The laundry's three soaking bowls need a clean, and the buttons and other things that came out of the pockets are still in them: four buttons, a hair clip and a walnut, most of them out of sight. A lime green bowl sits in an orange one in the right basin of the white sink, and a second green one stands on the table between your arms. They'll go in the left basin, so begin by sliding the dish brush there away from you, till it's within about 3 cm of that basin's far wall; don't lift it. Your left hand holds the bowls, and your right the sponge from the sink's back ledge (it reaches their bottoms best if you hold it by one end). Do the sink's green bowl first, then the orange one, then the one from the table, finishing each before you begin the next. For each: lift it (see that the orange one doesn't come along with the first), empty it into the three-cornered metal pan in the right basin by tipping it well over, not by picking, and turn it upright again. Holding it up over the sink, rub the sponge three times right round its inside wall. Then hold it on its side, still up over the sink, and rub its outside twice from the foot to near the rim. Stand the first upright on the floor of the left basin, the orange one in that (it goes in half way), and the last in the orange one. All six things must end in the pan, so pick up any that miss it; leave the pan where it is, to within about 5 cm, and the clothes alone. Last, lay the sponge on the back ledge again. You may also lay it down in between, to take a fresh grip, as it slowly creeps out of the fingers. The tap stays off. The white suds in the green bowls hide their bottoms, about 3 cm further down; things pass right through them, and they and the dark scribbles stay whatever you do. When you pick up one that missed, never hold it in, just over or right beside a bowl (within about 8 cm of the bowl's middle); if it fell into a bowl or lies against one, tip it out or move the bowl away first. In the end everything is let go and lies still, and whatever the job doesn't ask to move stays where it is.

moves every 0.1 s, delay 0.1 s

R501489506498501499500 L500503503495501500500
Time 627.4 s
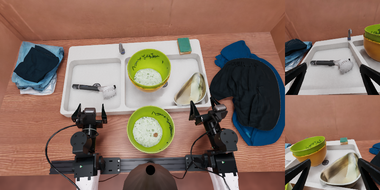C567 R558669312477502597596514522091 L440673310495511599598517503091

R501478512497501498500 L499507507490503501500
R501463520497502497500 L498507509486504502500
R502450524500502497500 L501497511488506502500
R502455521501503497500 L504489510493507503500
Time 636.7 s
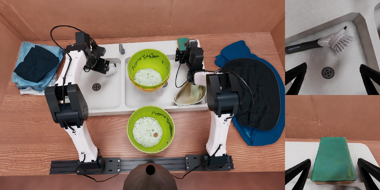C567 R556700402491535593600499510091 L439692369511595531594500467091

L500505499
L499505499
L499505498
L500505498
L500505498
L500506498
L500505498
L500505497
L500505498
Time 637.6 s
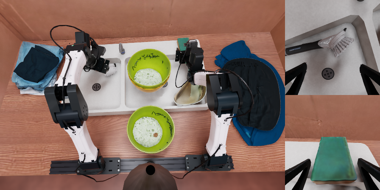C567 R556700401491535593600499510091 L439692370511594532594500467091

L500504498
L500502500
L500502500
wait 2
R500500500500500500460 L501500500499500500460
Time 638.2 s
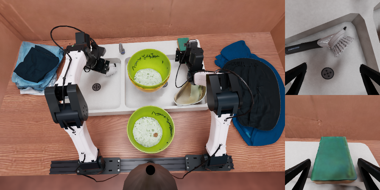C567 R556700401491535593600499510091 L439692369511594531594500467091

R501500500500500500460 L503499500500501499460
R500500500500500500460 L505497501500501499481
R500500500500500500460 L507494501501501499500
R500498500500500500460 L509492501502502498500
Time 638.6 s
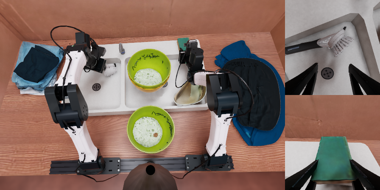C567 R556700401491535593600499510055 L439692369511594531594499467052

R500497500500500500460 L512490502502502498500
R500489500 L512488502502503498500
R500480499 L513486502503503498500
R501465499 L512484502504503498500
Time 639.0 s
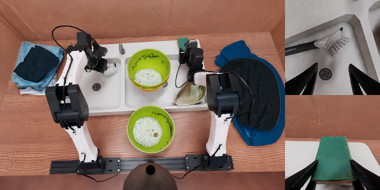C567 R556700401491536593600499510055 L442692369513594530594498465052

R501449499 L511482503504502498500
R500443501505500500490 L510482503504502499500
R502432504507500501490 L509480503505502499500
R503424504507501502490 L509479503505502499500
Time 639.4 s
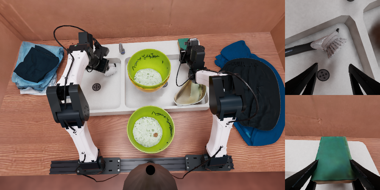C567 R556697399492542590600499510055 L444692369515594530593497464052

R504416506509501502490 L509477503505502499500
R504423508511501502490 L507478504505502499500
R511425505509502504490 L508476504506502499500
R518431500505503506490 L508474504506502499500
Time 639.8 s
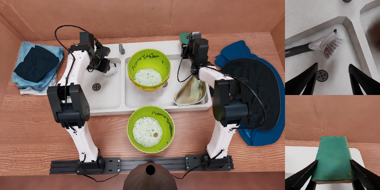C567 R556685398492543590600499510055 L445692369516594530593496463052

R522431499505503508490 L509474504506502499500
R529425498506505511490 L510473504506502498500
R531427494504505513490 L510473504506502498500
R532431491503505514490 L510472505507502498500
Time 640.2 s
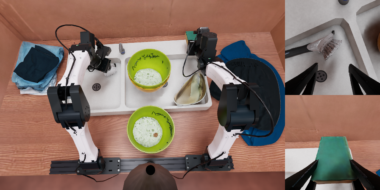C567 R564678395495549587600505504055 L447691369517594530592496461052

R532433488503505515490 L510471505507502499500
R530435484503505516490 L510471505507502499500
R528436483503505516490 L510472505507502499500
R526435480504506517490 L509472506507502498500
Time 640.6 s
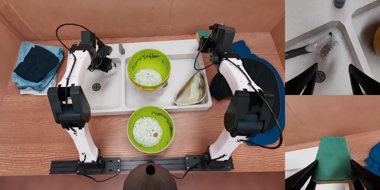C567 R575670390495557582598517494055 L449690369518593531592495460052

R525436478504506517490 L509472506507502498500
R523438476504506516490 L509471506507502498500
R521437474504506516490 L510470506507502499500
R519438472504507516490 L511468506508502499500
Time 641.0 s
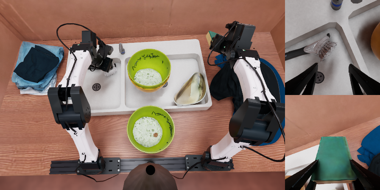C567 R585663381494563578594531483055 L450689369520593531591494459052

R517439472504507515490 L511468506508502498500
R514440470505507515490 L512467506508502498500
R513441468505507516490 L513467506508502498500
R510444468505507515490 L514467506508503498500
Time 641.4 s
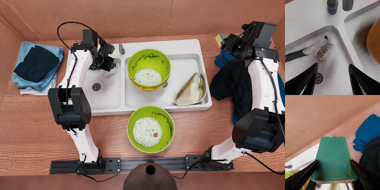C567 R592656371492567573586542471055 L452687369521592533590495457052

R508444467505507515490 L519462507509504496500
R505445464505507515490 L524457507510505495500
R505446465505507514490 L526455506511505495500
R503446464505508514490 L534453506512507494500
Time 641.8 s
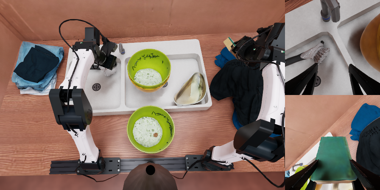C567 R596649360488570570575553460055 L457683370525590535588494453052

R500447463505508515490 L539452507513508493500
R498451466506508513490 L538454507513508493500
R497453470507507511490 L536460507513507492500
R494458474506505510490 L532465506512506493500
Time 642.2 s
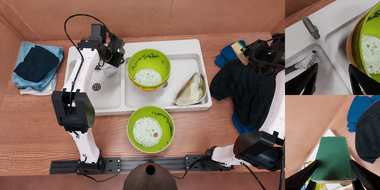C567 R598642348485571568562561450055 L468676371532586539584493446052

R494461478506504508490 L529471503510505493500
R495464482507503507490 L525477500508505494500
R495466484507503505490 L520481498506504495500
R495468486507502504490 L516485497504503496500
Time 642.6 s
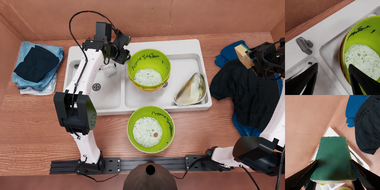C567 R598638342483571568553565445055 L476672374539580545580494440052

R494469489507501502490 L514486497504502497500
R495469490508501502490 L513487497504502497500
R495470489508501501490 L513488497504502497500
R495471488507501501490 L513487497504503496500
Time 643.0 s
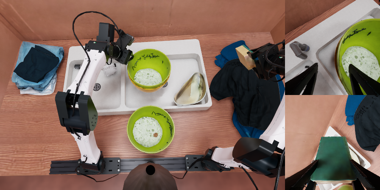C567 R597637341481571568550566444055 L479672374541579545579494439052

R494471489507501501490 L512487497504503497500
R495472492507501501490 L509486496504502497500
R495473493507500500490 L507486496503501498500
R495474493507500500490 L505485496503501498500
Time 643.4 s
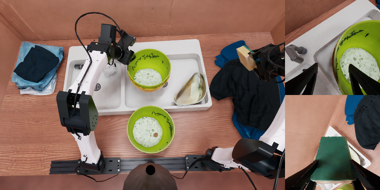C567 R597636339481571568548567443055 L482673374544578546577494437052

R496475494507500500490 L505484497503501498500
R496475494507500499490 L505484497503501498500
R495478495506500499490 L504484497503500498500
R496486496504500500490 L504486497503500499500
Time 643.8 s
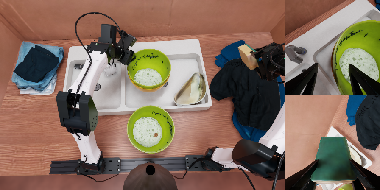C567 R597632338482568571548569446055 L482672374544577546577493437052

R499495499 L502491498
R501502500 L501498499
R501503501 L500503500
R501503501 L499504500
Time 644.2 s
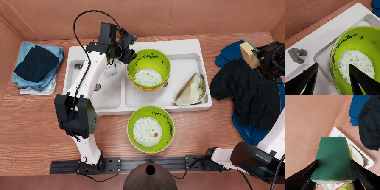C567 R596628337482566573548571448055 L483668373545575548577494436052

R501503501 L500502501
R501503501 L500502501
R501503501 L499502501
R501503501 L499502501
R501503501 L500502501
R501503501 L500502501
R501503501 L499502501
R501503501 L503510504499500500500
R501503501 L506519508
R501502501 L509530509
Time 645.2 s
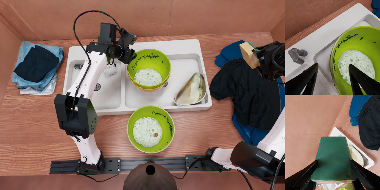C567 R596629337482566573548571448055 L484668374545574549577495436052

L509542508496501500500
L505545504493500500500
L502540502494500501500
L501528501495500500500
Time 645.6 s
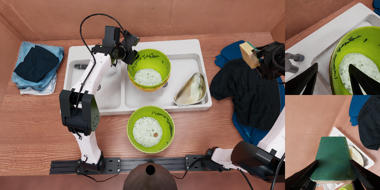C567 R596629337481566572548570448055 L486674377546574549576495436052

L501520500496500500500
L501517500496500500500
L501517500496500500500
L501517499496500500500
L501517499496500501500
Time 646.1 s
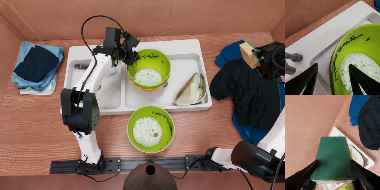C567 R596629337481566572548570448055 L486676377546574549576495436052

L501515499497500500500
L501509499
L500503499499500500460
L500500500500500500460
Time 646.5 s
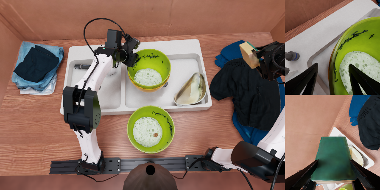C567 R596629337481566572548570448055 L486681377546575547577493436052

L500499500500500500469
L499499501500500500487
L498499501500500500494
L498499501500500500494
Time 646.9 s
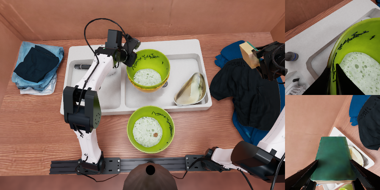C567 R596629337481566572548570448055 L487681377546575546576493436007

L499499501500500500494
L499493501
L500487501
L500477502
L501464505504500500494
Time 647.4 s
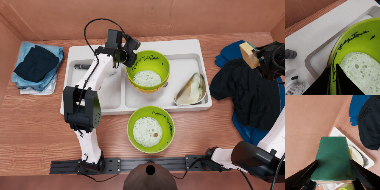C567 R596629337481566572548570448055 L487681375546577544576491436007

L502461507506500499494
L502463508507500499494
L501471507506500499494
L500476506505500499494
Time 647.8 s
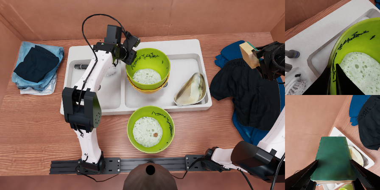C567 R596629337481566572548570448055 L487676375545578543577491436007

L501479506505500499494
L501480505505500499494
L501481505505500499494
L501481505505500499494
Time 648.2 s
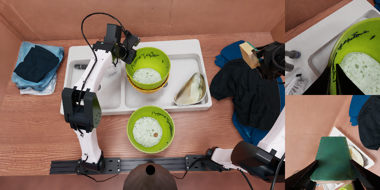C567 R596629337481566572548570448055 L487675376545578544577491436007

L501483504504500499494
L501487502503500499494
L500491501
L500493500
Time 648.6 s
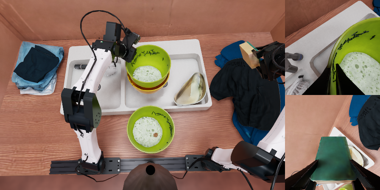C567 R596629337481566572548570448055 L487672377546576545576492436007

L500493500
L501493500
L501493500
L500494500
L500494500
L500495499
L501495499
L501495499
L500497500
hold
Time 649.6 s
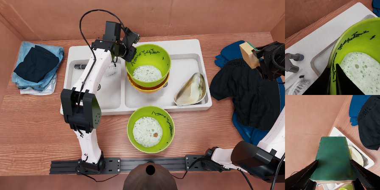C567 R596629337481567572548570448055 L487671377546576546576493436007

hold
hold
L501485500
L502469500501501500494
L507454502504502502494
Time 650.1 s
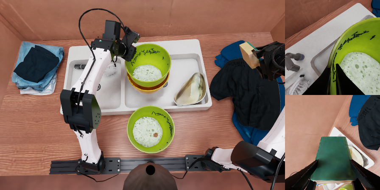C567 R596629337481567572548570448055 L487668376546576546576492436007

L512452503506503503494
L522459504509506506494
L531471505511508509494
L537487506512509513494
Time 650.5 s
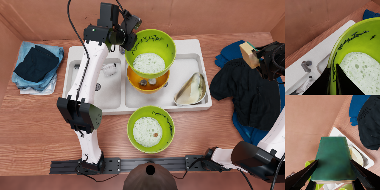C567 R596629337481567572548570448055 L491643376548569554574501433007

L538500507511509515494
L537507507512509517494
L537509507513508517494
L536509507515508517494
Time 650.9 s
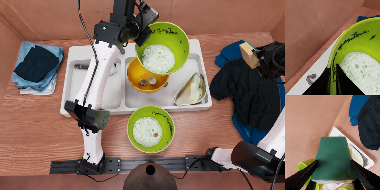C567 R596629337481567572548570448055 L505631374550562560565520426007

L537509508516508517494
L524517509510505515494
L524518508510504515494
L529518509512505516494
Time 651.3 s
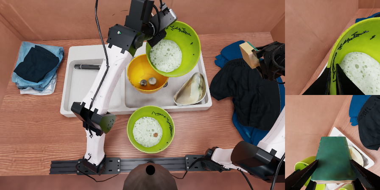C567 R596629337481567572548570448055 L518625372551555566554539425007

L523521510509503514494
L530526507510505516494
L533527507512505516494
L525531509508503515494
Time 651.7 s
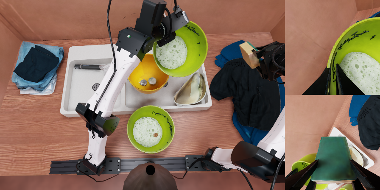C567 R596629337481567572548570448055 L527621370553547571545555430007

L528542504507504518494
L531544505511505518494
L537549502514506520494
L538547495514507521494
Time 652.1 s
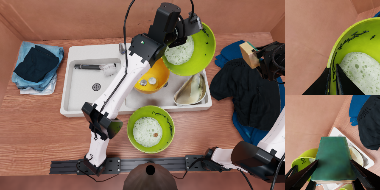C567 R596629337481567572548570448055 L538623370555540573535569436007

L523534495510504517494
L519530496512503516494
L521533497515503515494
L514533498512501515494
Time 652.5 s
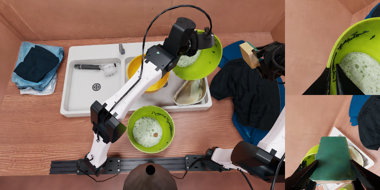C567 R596629337481567572548570448055 L551629366559535573522580444007

L516536491512503515494
L519534489515504514494
L513531491512502513494
L510530485514503514494
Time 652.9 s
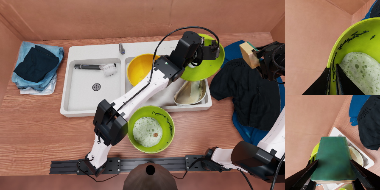C567 R596629337481567572548570448055 L559637363561529574512589456007

L509526482518504512494
L506523474520504512494
L504521469521505512494
L501516468521504511494
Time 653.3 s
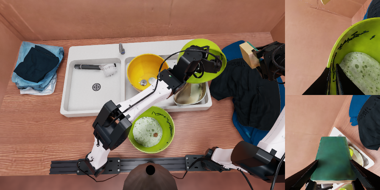C567 R596629337481567572548570448055 L564642356566517573505596473007

L498512469521504510494
L496512469521503509494
L495514469521503509494
L495518469520504509494
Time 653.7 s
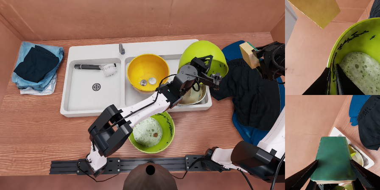C567 R596629337481567572548570448055 L565642345572501570503600496007

L495520469520504509494
L494522468520505508494
L494522467520505507494
L493523468519505507494
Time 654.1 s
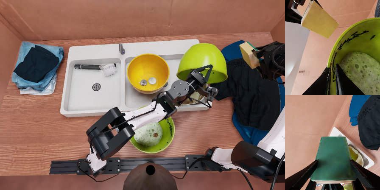C567 R596629337481567572548570448055 L564643335576486563504598518007

L493523471517504506494
L494523478513503507494
L496525483511502507494
L496526485509501506494
